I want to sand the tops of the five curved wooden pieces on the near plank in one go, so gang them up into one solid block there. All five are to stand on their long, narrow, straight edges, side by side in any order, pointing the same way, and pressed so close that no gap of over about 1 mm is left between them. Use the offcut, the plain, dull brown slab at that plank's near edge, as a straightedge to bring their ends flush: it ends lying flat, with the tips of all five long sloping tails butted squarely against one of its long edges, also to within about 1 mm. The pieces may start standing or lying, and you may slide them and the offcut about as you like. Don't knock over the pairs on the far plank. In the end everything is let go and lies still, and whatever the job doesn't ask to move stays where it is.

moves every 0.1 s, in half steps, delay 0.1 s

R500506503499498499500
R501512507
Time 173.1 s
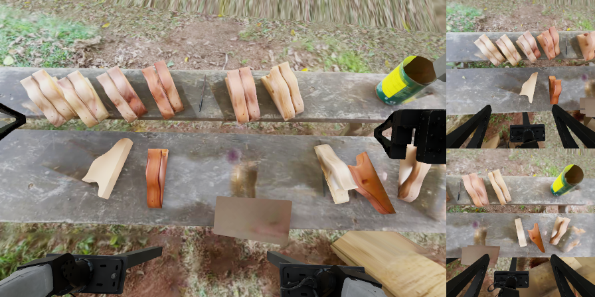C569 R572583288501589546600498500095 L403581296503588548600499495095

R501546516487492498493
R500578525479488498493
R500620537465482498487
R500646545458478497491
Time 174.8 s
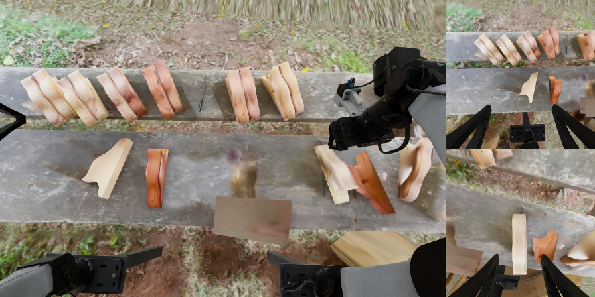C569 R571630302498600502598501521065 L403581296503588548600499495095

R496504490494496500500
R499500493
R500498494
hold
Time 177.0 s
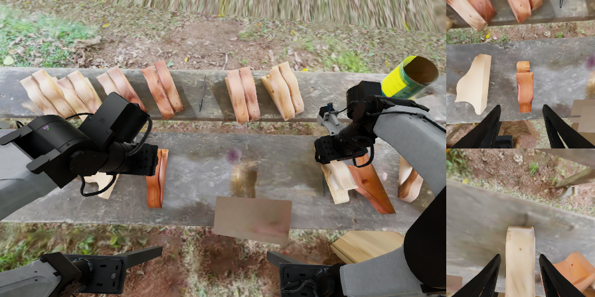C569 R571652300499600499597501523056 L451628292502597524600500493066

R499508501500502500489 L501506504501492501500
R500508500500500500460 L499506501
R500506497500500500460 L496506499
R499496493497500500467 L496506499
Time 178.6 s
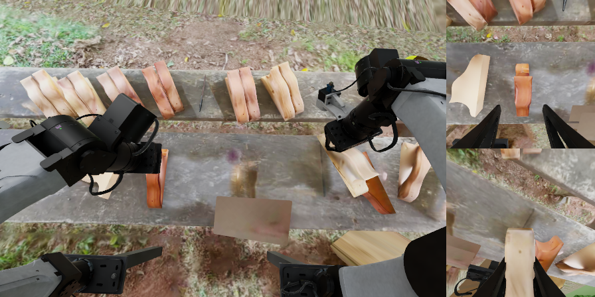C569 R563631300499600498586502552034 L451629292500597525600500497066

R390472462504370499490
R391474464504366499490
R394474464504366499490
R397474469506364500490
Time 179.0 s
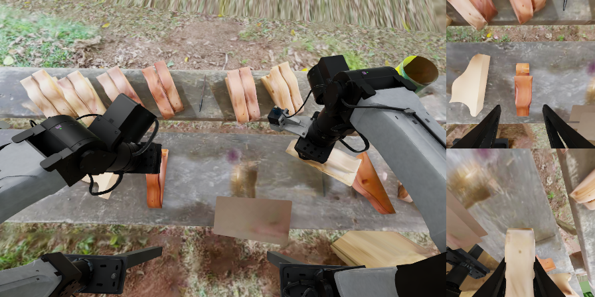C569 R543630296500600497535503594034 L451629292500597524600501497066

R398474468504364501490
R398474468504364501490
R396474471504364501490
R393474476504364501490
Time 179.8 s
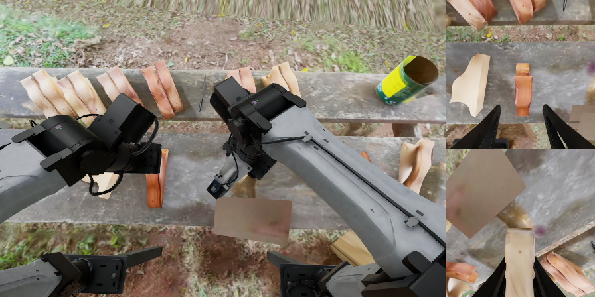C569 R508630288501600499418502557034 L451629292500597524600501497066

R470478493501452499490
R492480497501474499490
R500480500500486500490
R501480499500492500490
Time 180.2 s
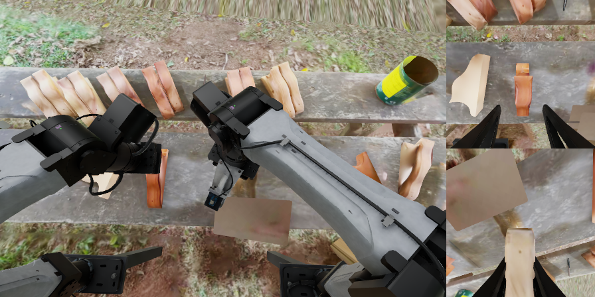C569 R505630287502600500409502541034 L451629292500597524600501497066

R501480499501494501490
R500480500
R500480500
R500480500
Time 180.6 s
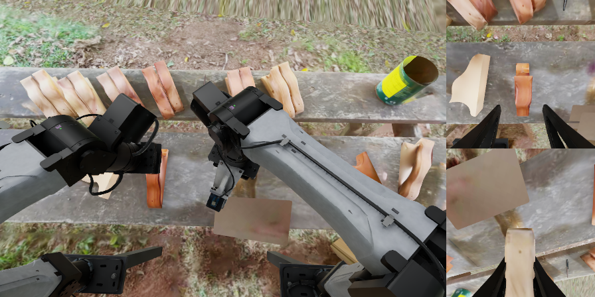C569 R505629287502600499408502539034 L451629292500597524600501497066

R500484500
R501490499
R501492499
R500494500
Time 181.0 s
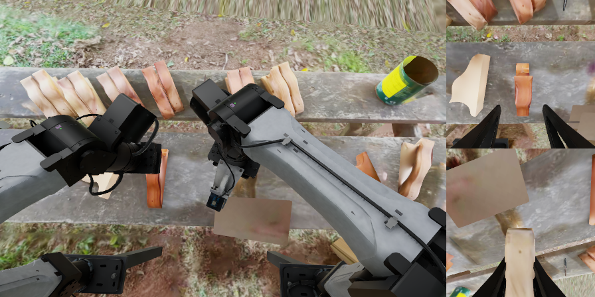C569 R505628287502600499408502538034 L451629292500597524600501497066

R499494501
R499494501
R499494501
R499494501
R499494501
R499496501
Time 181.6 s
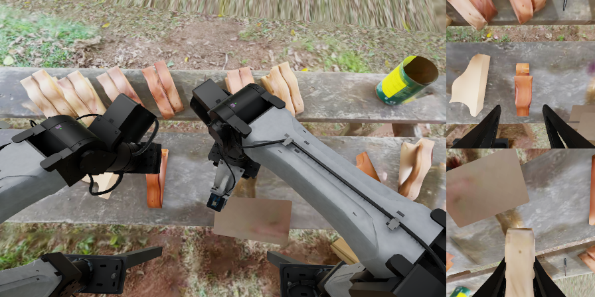C569 R505628287502600500407502538034 L451629292500597524600501497066

hold
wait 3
R496506504
R493512507504500501490 L500500500
R491540508
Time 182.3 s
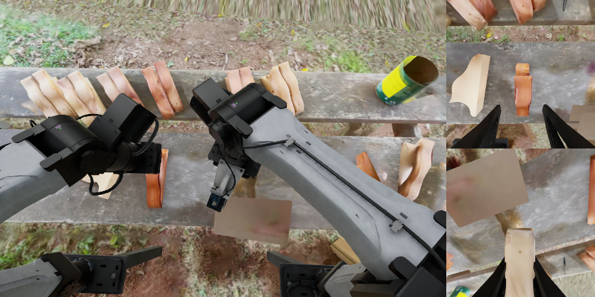C569 R505627287501600500407501538034 L451629292500597525600500497066

R491568508504500504490
R497602500
R499620499500500500490 L501500501
R496616496500500500490 L504506504504500499500
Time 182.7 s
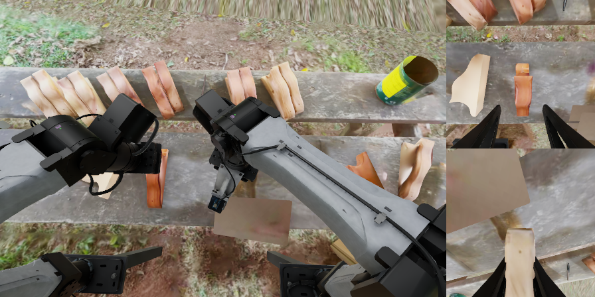C569 R505638286501600501407501538034 L451629292500597525600500497066

R494610494500500500490 L507510507
R493590493 L507536507
R494572491 L504562504
R496550493 L497584497
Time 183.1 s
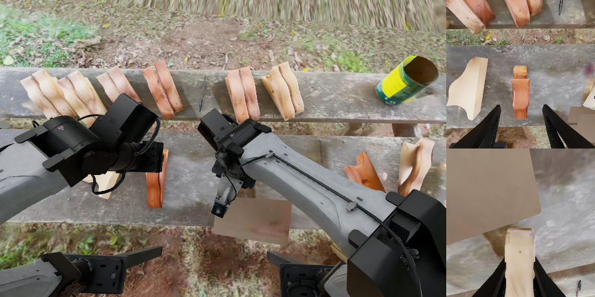C569 R505649286500600502407499537034 L452632293502597526600499496066

R499538493 L494590494499498501500
R504536490494502494490 L497564500
R506534486493502493490 L500542503503498500500
R507536485492502491515 L503520506
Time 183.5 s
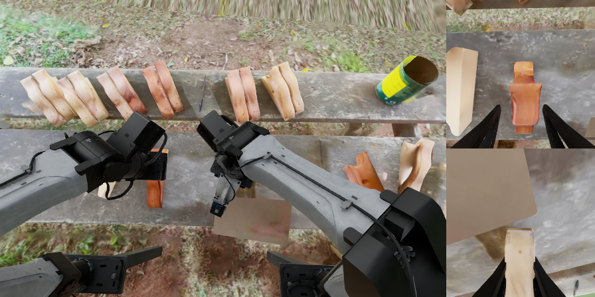C569 R504649287498600504407497537034 L451643292500597524600501496066

R507536485492500491515 L500514503
R513528485493502493514 L496512499501498501489
R519516487494502494500 L494514494500498503489
R534508486497506497500 L493514493500498503484
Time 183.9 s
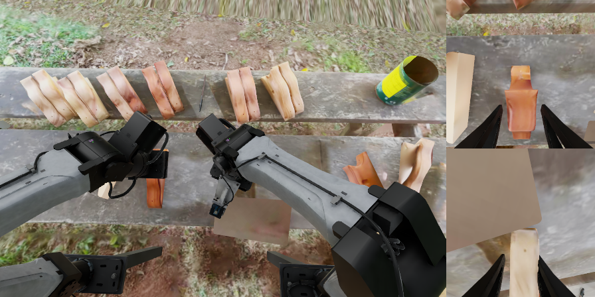C569 R504653285500600501407500538047 L452643293501597526600500496055

R547504488497508497500 L492514491499498501489
R564500485497510497500 L490510493497498503460
R569488494500512500500 L492504497499498501460
R559484498501512501500 L492494494497500503466
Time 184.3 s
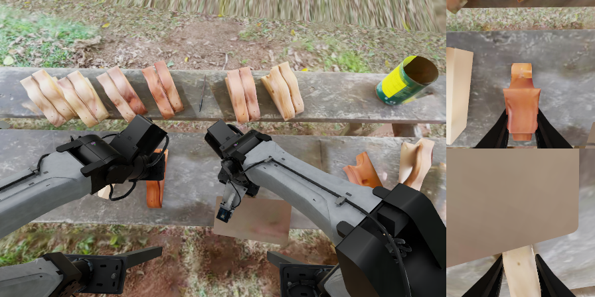C569 R512655282502600499409502542047 L452645292500597525600500497034

R545486498501508501500 L487488490494500506466
R530482493499504499500 L487448487494500506466
R521476487497500497500 L487408490496500504490
R519442487 L496368499500500500490
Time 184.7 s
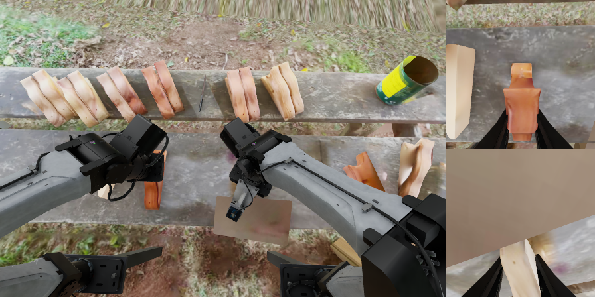C569 R516654282502600499411502545048 L450642290497598521600504497034

R517406489 L504342510509500494490
R510376499500500500500 L503366506509498494490
R506366503503502503500 L500402497
R525398497499516501500 L527446493
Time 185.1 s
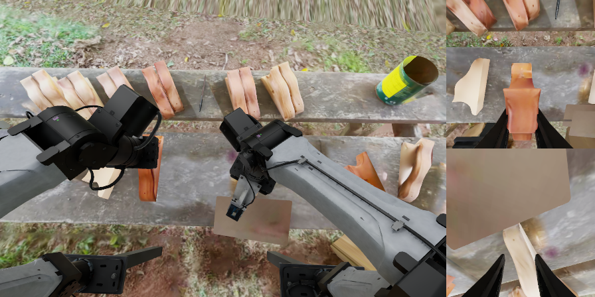C569 R515639284500600502411499545048 L453622294501597526600500497034

R545432489493530499500 L562468498
R593466490487566501500 L616482512497502503490
R626478497486596506500 L645488523499502501490
R657482506490624513505 L660486528499502501490
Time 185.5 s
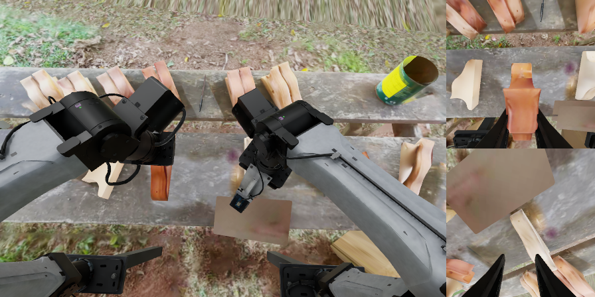C569 R523632285500600500422500562048 L466621295499597523600502494034

R668488503490638515505 L660482528500500500490
R665492503493644518505 L645478528503500500490
R663492506496646518500 L630480527503500500490
R660492509500648520500 L579482515501498501490
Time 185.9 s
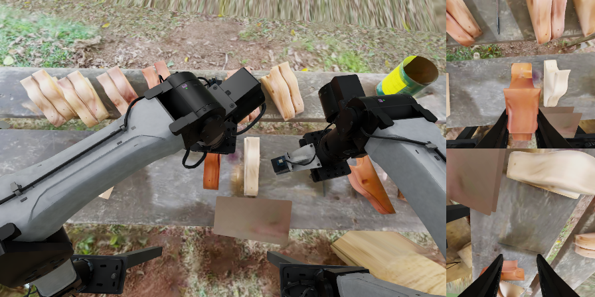C569 R557631288494600499494500600054 L500620302503597525599500490034

R660490514505648520500 L537484506
R660490523511650520505 L493486496499496507490
R664490533515650516505 L480484494499498507490
R668490540520650514506 L480486497
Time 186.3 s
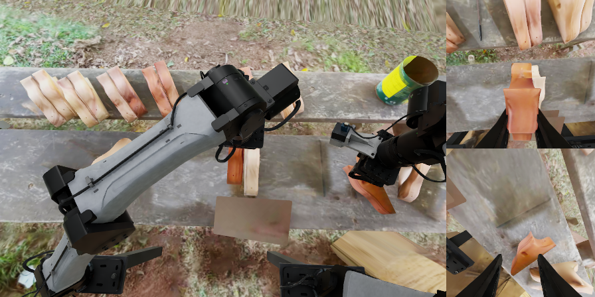C569 R585632288491599507568501573058 L507621303503597525600500490034

R672488541521650510500 L484486498
R657486540521634507500 L487484501
R641486538521618504500 L490484501
R597486531518584502500 L493484501
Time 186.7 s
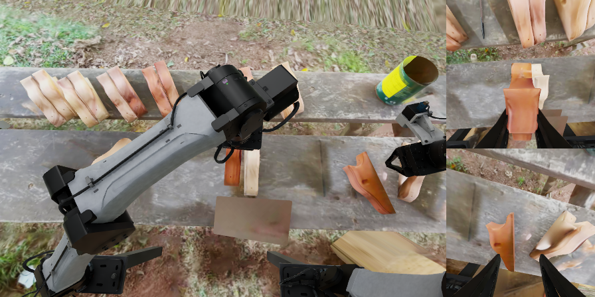C569 R607632291497598517598500518061 L506621302501597524600501490034

R565488523514556500500 L496484501
R537488517510532499500 L499484501
R525488514507518499500 L501486501
R523488512506510497500 L501488501
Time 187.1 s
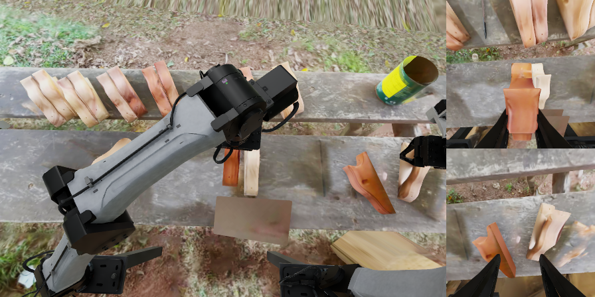C569 R615632294500598521600502490061 L505620302500597524599502490034

R521490510506506497500 L501490501
R520490509506504497500 L500490500
R518490507504504496500 L500490500
R515490507504502496500 L500492500
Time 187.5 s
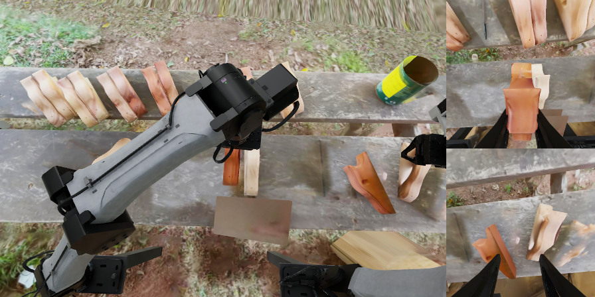C569 R616631294501598522599501487061 L505620302501597524600502490034

R508494506 L500494500
R506498503 L500494500
L500494500
L500494500
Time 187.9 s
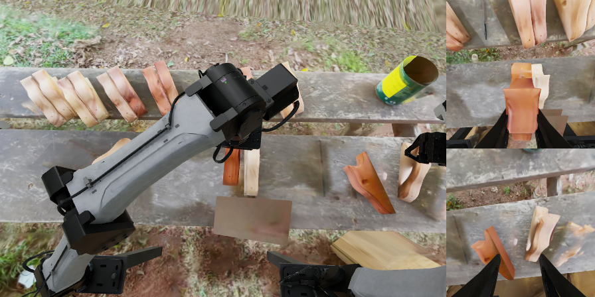C569 R618630295503597523599500487061 L505620302501597525600502490034

L501496499
hold
hold
hold
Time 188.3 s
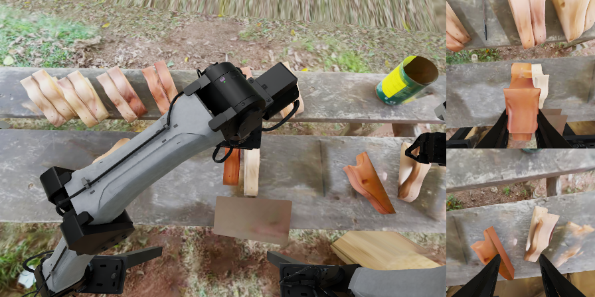C569 R618630295503597524599500487061 L505619302501597525600501490034

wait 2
R511500500501506501500 L507504504503500497490
R524500502501512501500 L513510510504500493490
R554498506503522500500 L513538510504500493490
R573498509504530499500 L511566509504500496490
R564506511504526499500 L513596507
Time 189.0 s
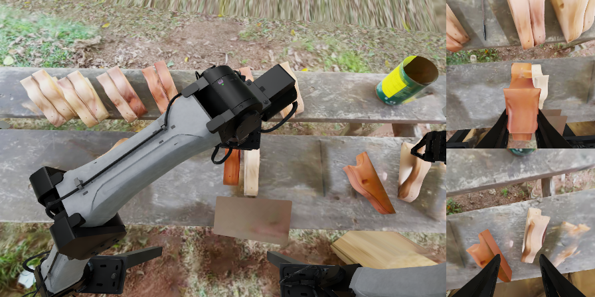C569 R625630296505597525598500479061 L504622302502597525600501490034

R542516506503518497500 L515614510504500496490
R516540504501510499500 L515612507503500494490
R506558503 L516600502503500494490
R496576496497504503500 L517564503504500493490
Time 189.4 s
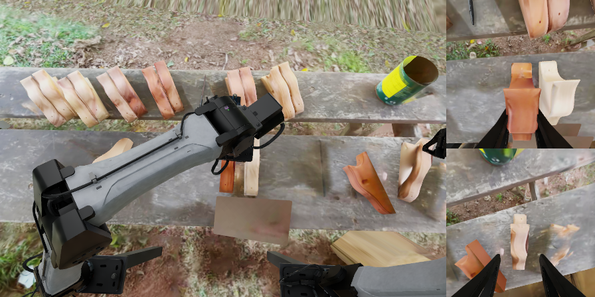C569 R631634298509596526596499472061 L503640301499597523599504490034

R493582493496502504500 L516538504504500493490
R496560496 L516518504504500493490
R497540497 L511512500
R499520499 L504512496
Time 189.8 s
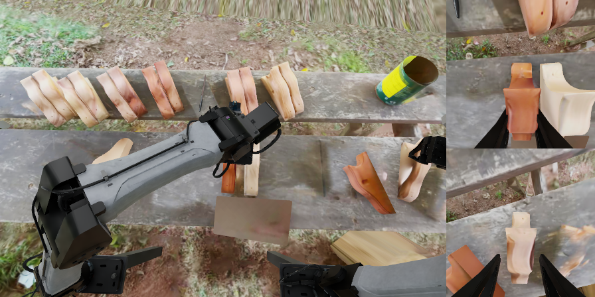C569 R630643297507597524596500472061 L504644302501597525600501490034

R496514496 L501510496
R493514493497502503494 L500512494500500500514
R492514491497502503494 L500512494499500501510
R489514491496502504485 L499512493499500501508
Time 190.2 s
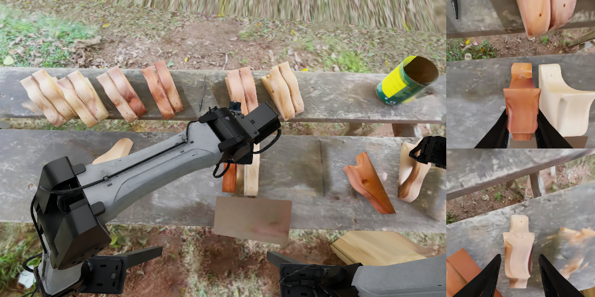C569 R631643298508596526596499472056 L504644302502597526600500490045

R489514491497502503488 L499512493
R490512490496502504460 L492506491497498506500
R490510493497500503460 L487500490496498507500
R490496493496500504468 L486468491496498507500
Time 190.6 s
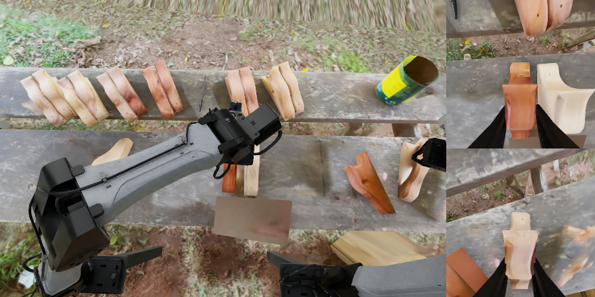C569 R630645297507597524596500471033 L505644301502597526600500490043

R486488489494500506468 L490434493497500506500
R485452487494500506468 L499414499499502501500
R486414489494500506490 L499414499499502499500
R493372496499500501490 L462450487490506504504
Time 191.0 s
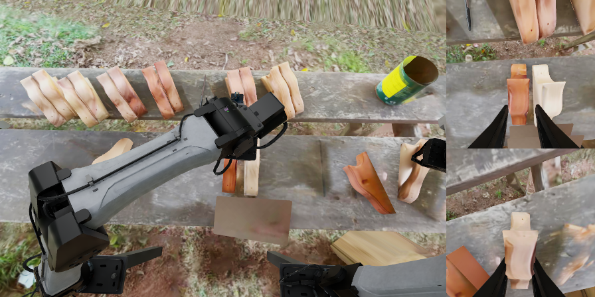C569 R628643295504598521596502471033 L506631303505596528600497490043

R504340507506500494490 L429484480482508510500
R501358507509500494490 L377510472472512514511
R490388501507500496490 L342522473466514514508
R448432495 L319524476462514512512
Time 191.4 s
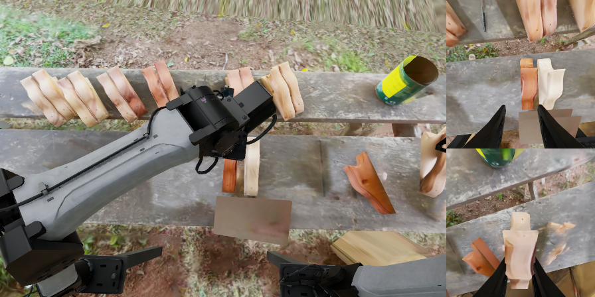C569 R631625298507597524596500470033 L491627298501598520599501487054

R414452495 L323518477462518507509
R366458500504494499490 L332516471462520504513
R334458508506490497490 L331520464460524505509
R322460512509490494490 L331520462459524507513
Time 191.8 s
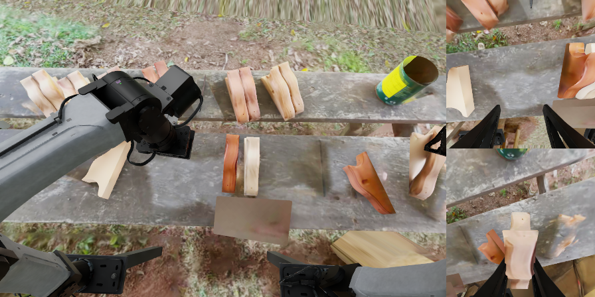C569 R617624296504598520596502472033 L465627298499600508599502485069

R324464515511494494490 L329518457456526507509
R330468515511496494490 L331518456456524507512
R333472515511498494490 L331516453453522507508
R334474514511500497490 L348514453458520505510
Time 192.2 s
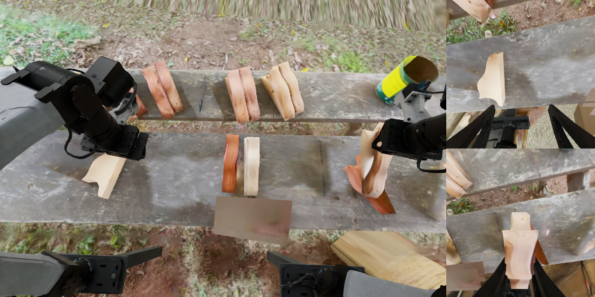C569 R581622298502598520599502484033 L432627295494600492598504480087

R334476514511500497490 L366514455460518502507
R336474513511500497490 L410512460467516501505
R334476511510500499490 L447510466473514498500
R350476510511500500490 L478510471479512498500
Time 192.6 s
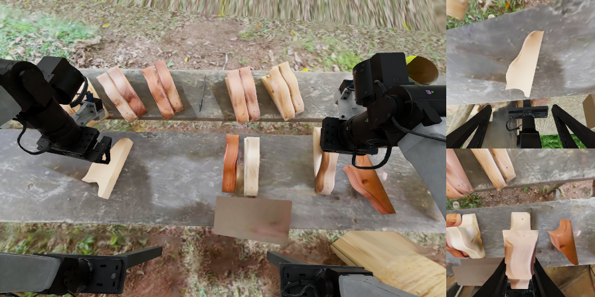C569 R555622299501598521600501492033 L415628293492598483597504478094

R366476514510500502490 L492512474480508497500
R414474518510504499490 L497512477482506498500
R450474518510506499490 L497512477482502498500
R483474514510508499490 L497512477483502497500
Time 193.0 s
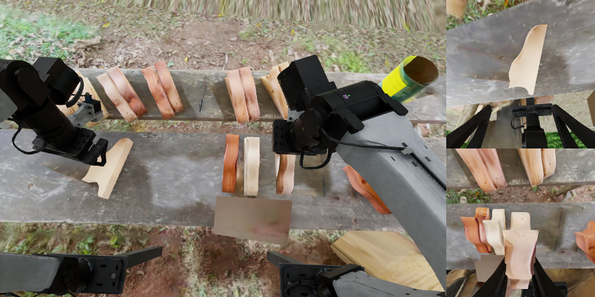C569 R532622299499598521600501498033 L414628293491598482596504473094

R498472513510506499490 L499512479483502497500
R501474513510504499490 L499512482484500498500
R501474513508502500490 L500512486487498498500
R501474513508502500490 L500510492490498498500
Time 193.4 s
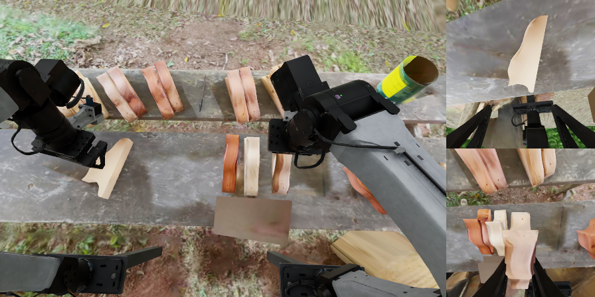C569 R532622299500598521600501495033 L413628291491597477596503472094

R500474511508500500490 L500506494
R498478510507500499490
R501486504
R501492501
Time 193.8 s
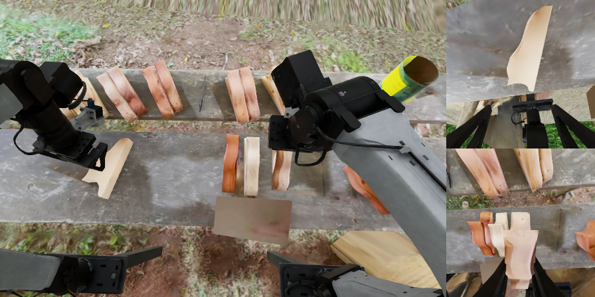C569 R532620301501597524600501494033 L413629290491596474596502472094

R500496500
R499496499
R497496500
R497496500
R499496501
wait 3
R497502506504500501490 L500506506503500500500
R494506511507500501490 L501510510504500499500
R493534515508500503490 L501534513507500499500
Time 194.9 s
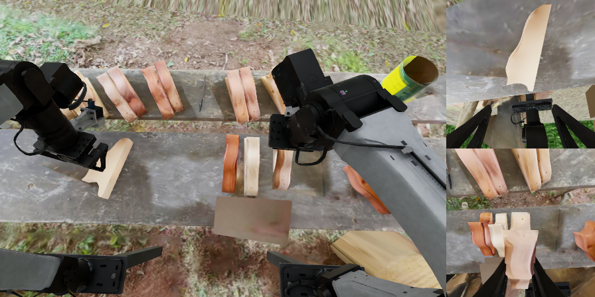C569 R532619301501597525600500494033 L413630289491596474596501473094

R496562516508500503490 L501554516507500499500
R499598507 L501578513507500499500
R499612504503500500490 L501590518507500499500
R499608501503500500490 L501588518507500499500
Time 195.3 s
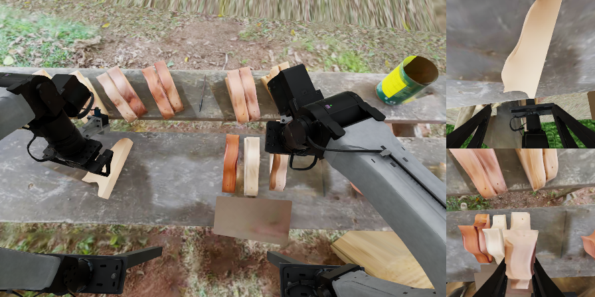C569 R532631301501597525600500495033 L413640287491596472596501473094

R497600500 L501580521507500499500
R497578500501500501490 L503554523510500499500
R497558500 L503534523510500499500
R499536504 L501516521510500499500
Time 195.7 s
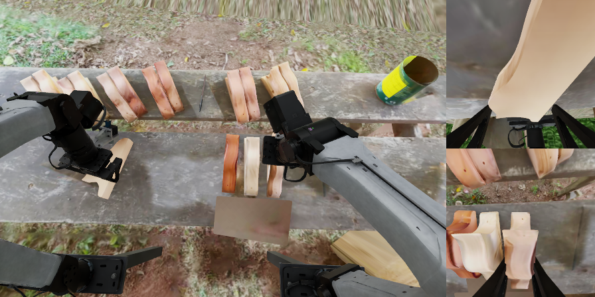C569 R532642300501597526600500495033 L413650287492595471596500473094

R499528501 L501508518508500500500
R501526496 L501506513506500500492
R503528492 L501506510503500500492
R504528490494500497514 L500504508503500500488
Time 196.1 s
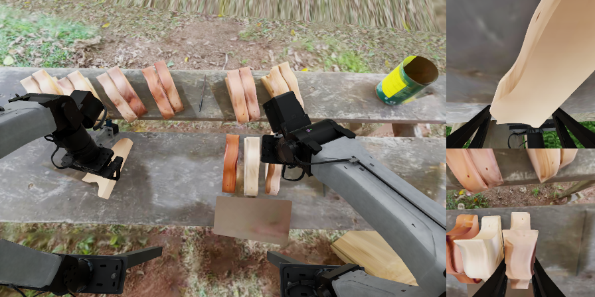C569 R532642301500596529600502495033 L413651289492596473596501473087

R503528489494500497511 L501504507503500500493
R504524487493500499510 L501502507503500500460
R504520487493500499500 L500502506503500500460
R506506486492500497500 L500500503500500500460
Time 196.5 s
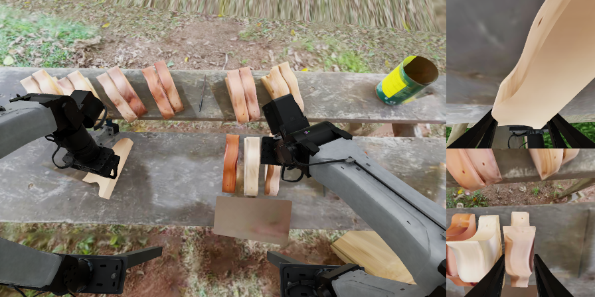C569 R532644300501596527600501495044 L413651289492596474596501473071

R507494485492500497500 L500500500500500500460
R504460487493500499500 L499492496499500501460
R501428493 L500484492497500500490
R501408501501496501500 L501450496500504500490
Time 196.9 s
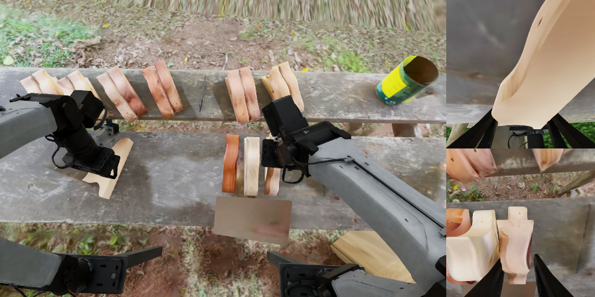C569 R532642299502597524600499495044 L413651289492596474596501473071

R503404500503494503500 L501416499501508499490
R537432483497486500506 L524376516520528497490
R565456472492480500506 L544348530540548495490
R615478460487474498516 L575354533559574492490
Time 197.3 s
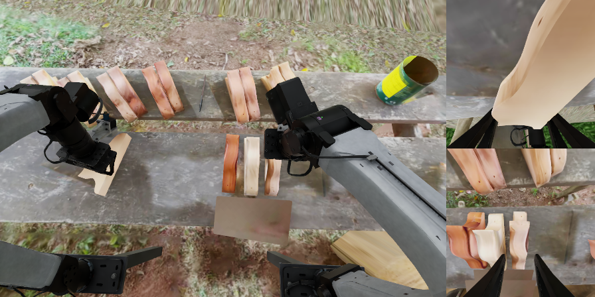C569 R536632300501597525600500498049 L415640292491598481594502465071

R643488452486468500513 L596376532569594491490
R658494444483462500518 L606418531575604491490
R655496444483458500512 L609450539579608492490
R648496445483454503518 L611466545584610491490
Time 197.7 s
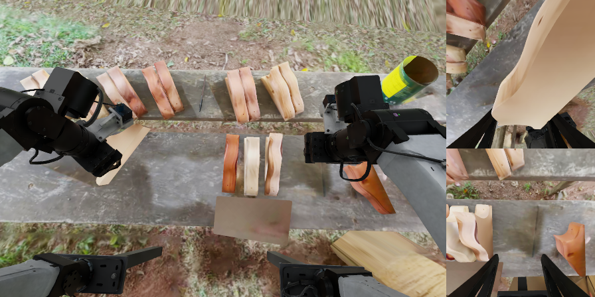C569 R564631295502598519600498503072 L431627292498599516566513426071

R643496446483454503513 L621460561591612487490
R626494455484458504515 L628448568598612483490
R609492469487462504509 L639434571603614477490
R565490481494468506507 L646424567606618474490
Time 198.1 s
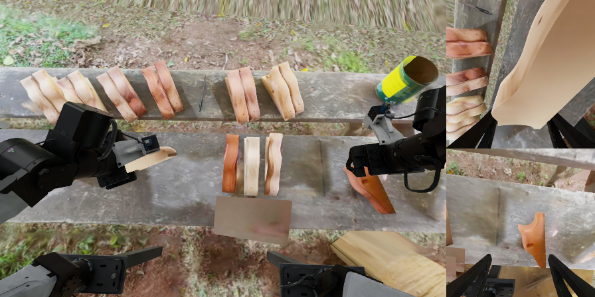C569 R589632288501599511599497514092 L444631294519589542521538410071

R534490486496474507500 L651416562609620471490
R504490493499480507500 L654410557612622469490
R493488496500486508500 L656408551615624469490
R489490497500490508500 L652434544612622469490
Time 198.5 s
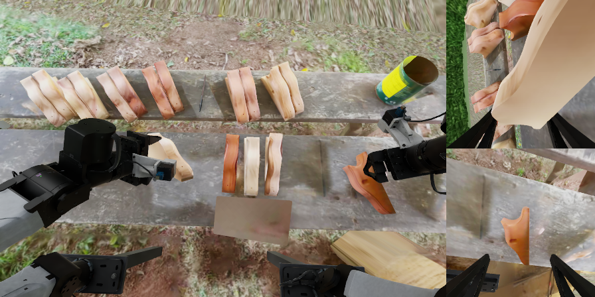C569 R595632287501600509598497521094 L458632298549571550483564425071

R490490498500494508500 L647460535608620470490
R490488498501496507500 L627476530596608470490
R490488501503496509500 L610478529589596468490
R492490500501498507500 L585450526575572468490
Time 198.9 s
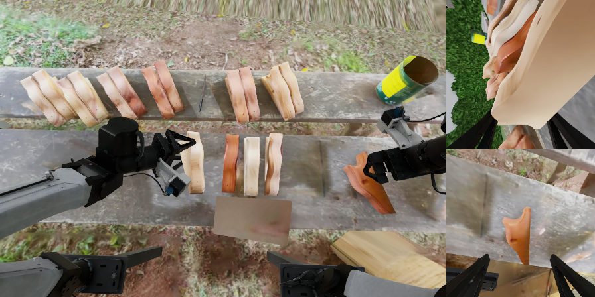C569 R594631287499600509597499524094 L477643303581551531458586470071

R494494497 L563440522558550474490
R497498497 L539434512543532478490
L528434512531520481490
L524438513526514483490
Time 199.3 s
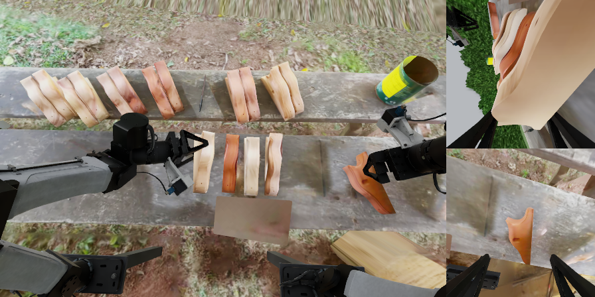C569 R593631286497600509597501524094 L483643304588542523459591492071

L520444514521510485490
L518446516520508486490
L518446516519508485490
L515452513516506487490
